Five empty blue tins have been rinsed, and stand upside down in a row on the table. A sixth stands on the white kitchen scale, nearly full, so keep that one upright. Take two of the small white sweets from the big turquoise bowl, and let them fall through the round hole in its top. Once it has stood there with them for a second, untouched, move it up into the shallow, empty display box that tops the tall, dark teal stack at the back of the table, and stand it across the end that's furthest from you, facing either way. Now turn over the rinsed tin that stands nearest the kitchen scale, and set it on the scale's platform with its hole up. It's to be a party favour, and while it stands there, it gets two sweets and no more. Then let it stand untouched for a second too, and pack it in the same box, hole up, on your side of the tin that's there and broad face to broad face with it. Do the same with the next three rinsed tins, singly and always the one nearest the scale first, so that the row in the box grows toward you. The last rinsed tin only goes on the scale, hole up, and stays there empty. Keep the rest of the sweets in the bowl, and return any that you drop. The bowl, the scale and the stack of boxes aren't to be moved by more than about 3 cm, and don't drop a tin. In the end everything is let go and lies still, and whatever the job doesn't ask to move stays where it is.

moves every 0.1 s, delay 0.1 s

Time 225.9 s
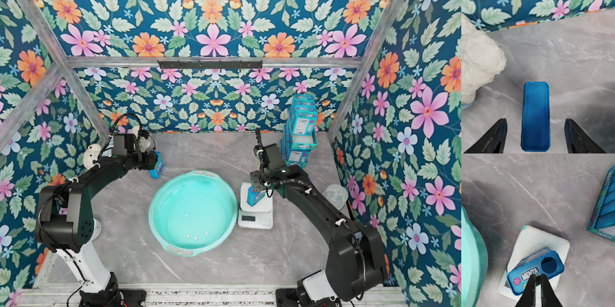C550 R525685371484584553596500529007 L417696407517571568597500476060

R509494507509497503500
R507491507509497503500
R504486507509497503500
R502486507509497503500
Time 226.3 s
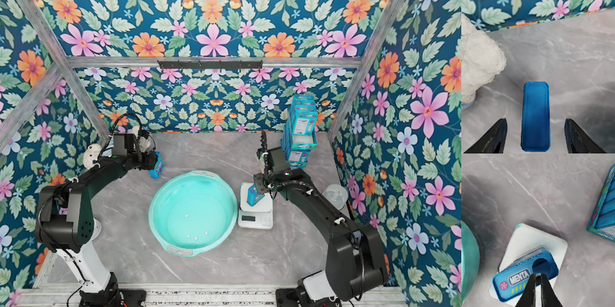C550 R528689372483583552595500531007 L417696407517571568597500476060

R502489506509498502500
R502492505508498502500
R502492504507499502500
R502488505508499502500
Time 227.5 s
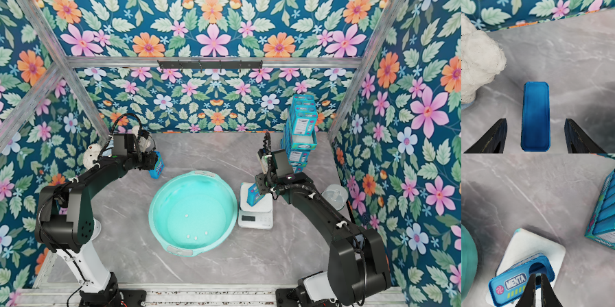C550 R529687373481579558595500532007 L417696407517571568597500476060

hold
hold
hold
hold
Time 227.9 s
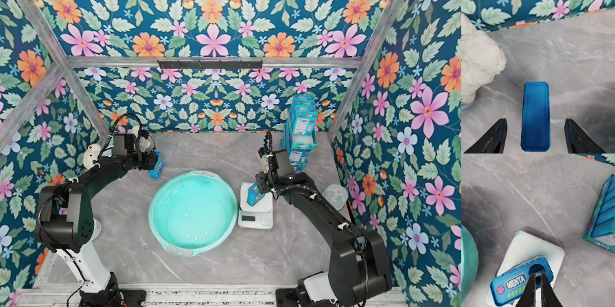C550 R529687374480578559594500533006 L417696407517571568597500476060

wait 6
R500501500499501500520
R500501500499501500520
R500501500499501500512
hold
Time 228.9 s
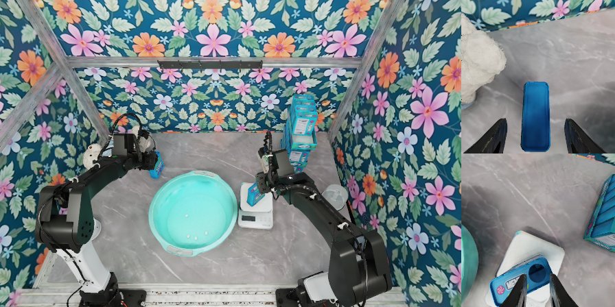C550 R529687374480579559594500533025 L417696407517571568597500476060

R496496498500499500500
R492491497500497500500
R480486494499494500500
R469480492499492499500
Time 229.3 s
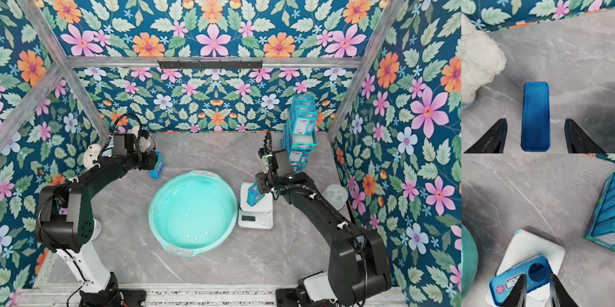C550 R528687373480579558594500533025 L417696407517571568597500476060

R458484488498490499500
R456494486497490498500
R461502485496492497500
R463507486496493497500
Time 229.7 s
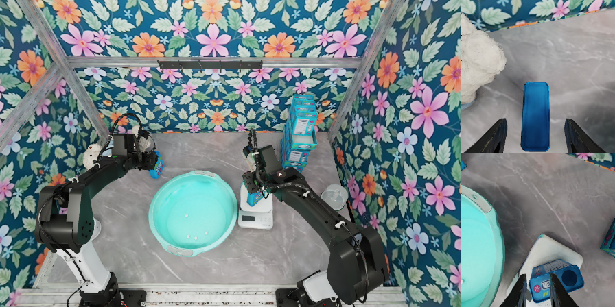C550 R515682370472580554589500545025 L417696407517571568597500476060

R463507488497493497500
R461508489498493498500
R460510490499493498500
R460511490499493498500
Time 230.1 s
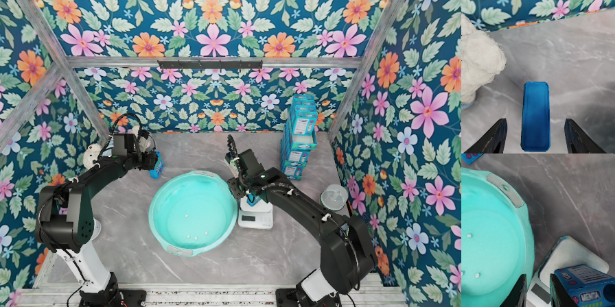C550 R502686366469583547584500554025 L417696407517571568597500476060

R459510492500493498500
R471503498502496500500
R470503498502496500500
R468505497502496500500
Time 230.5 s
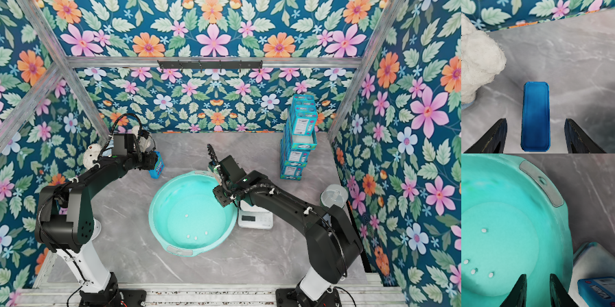C550 R491692362468585541579500562025 L417696407517571568597500476060

R459510496502494500500
R468508496501495501500
R470509497501495501500
R468508497502495501500
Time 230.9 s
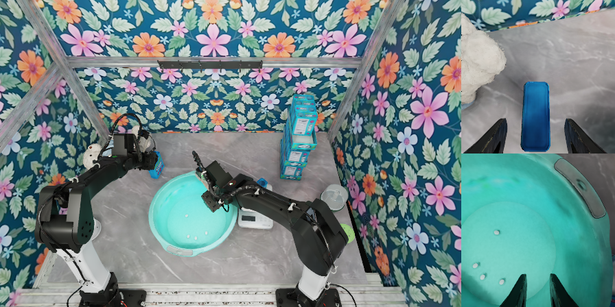C550 R481697359467587537574499567025 L417696407517571568597500476060

R459512496501493501500
R455518492501491500500
R457521492500491500500
R460521493500491500500
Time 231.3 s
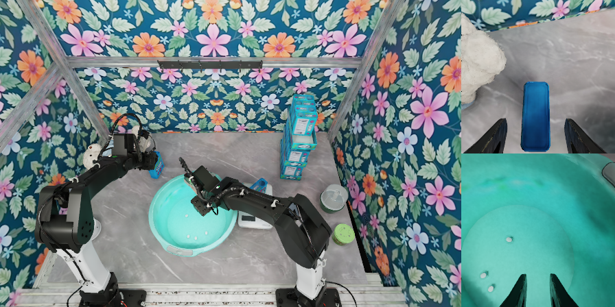C550 R471703357465588534569499573025 L417696407517571568597500476060

R464523494500491501500
R468524495501491501500
R472523495501491501500
R477516496501493502500
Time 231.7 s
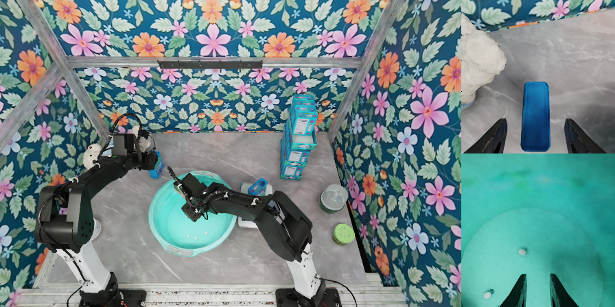C550 R462714355465589529563499578025 L417696407517571568597500476060

R480512498502494503500
R483509498502495503500
R485509498502495502500
R487511497501496501500
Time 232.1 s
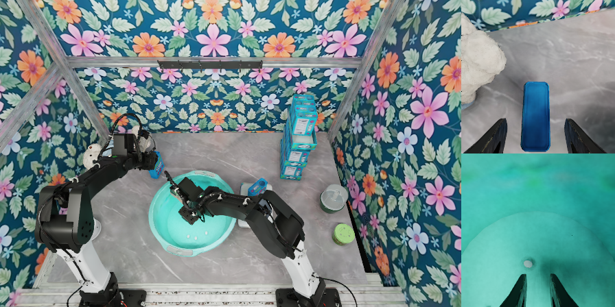C550 R459718355463589528561500579025 L417696407517571568597500476060

R489510496501496501500
R489508496501496501500
R490507497501496501500
R492509496500497501500
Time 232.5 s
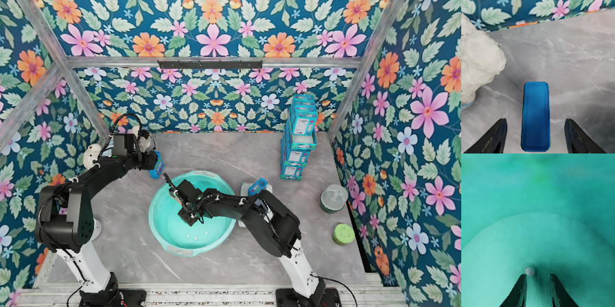C550 R457721355463589528560499580025 L417696407517571568597500476060

R493510496500497501500
R493507496
R494505496
R496504495
